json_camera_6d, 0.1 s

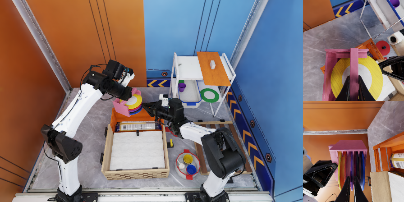R -38 22 841, -87 -32 38, 6 70 71, 7. L -114 -28 819, 35 20 92, 87 30 -39, 14. Camera 891, -1 -65 -76
{"right": {"position": [-0.038, 0.022, 0.841], "rotation": [0.496, -0.637, 0.590, 0.057, 0.701, 0.710], "gripper": 0.007}, "left": {"position": [-0.114, -0.028, 0.819], "rotation": [0.355, -0.932, 0.069, 0.868, 0.301, -0.394], "gripper": 0.014}}

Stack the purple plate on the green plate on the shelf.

{"right": {"position": [-0.043, 0.027, 0.837], "rotation": [0.482, -0.639, 0.599, 0.058, 0.706, 0.706], "gripper": 0.007}, "left": {"position": [-0.114, -0.028, 0.819], "rotation": [0.355, -0.932, 0.069, 0.868, 0.301, -0.394], "gripper": 0.000}}
